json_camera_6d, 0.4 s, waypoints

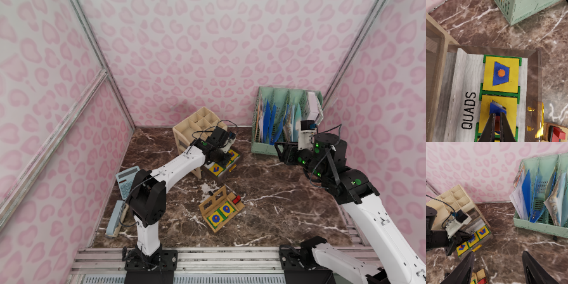R 256 12 669, -30 -38 87, 95 0 33, 61. L 52 75 875, 35 21 91, 78 48 -41, 8. Camera 887, -1 -64 -77
{"right": {"position": [0.256, 0.012, 0.669], "rotation": [0.122, -0.925, -0.361, 0.945, -0.003, 0.327], "gripper": 0.061}, "left": {"position": [0.052, 0.075, 0.875], "rotation": [0.519, -0.855, -0.006, 0.780, 0.476, -0.406], "gripper": 0.008}}

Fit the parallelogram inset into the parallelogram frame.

{"right": {"position": [0.256, 0.011, 0.669], "rotation": [0.123, -0.924, -0.362, 0.945, -0.003, 0.327], "gripper": 0.062}, "left": {"position": [0.051, 0.079, 0.876], "rotation": [0.522, -0.853, -0.013, 0.775, 0.481, -0.409], "gripper": 0.000}}
